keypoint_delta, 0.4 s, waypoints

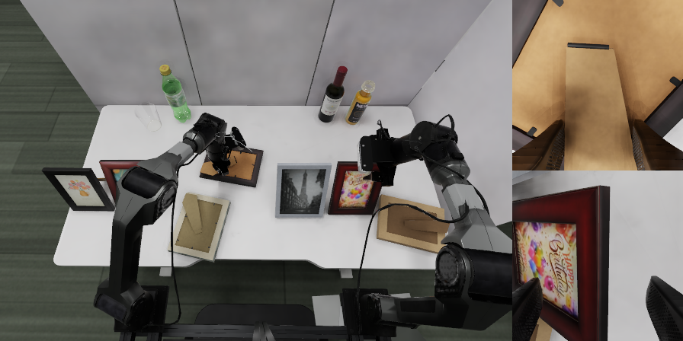R 297 661 345, -20 95 23, 1 -24 97, 73. L -128 817 424, -5 100 -1, 43 1 -90, 46. Camera 848, -1 90 44, 100 1 0

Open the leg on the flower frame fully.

R500500500500501496500499504 L456494521465500544512500465
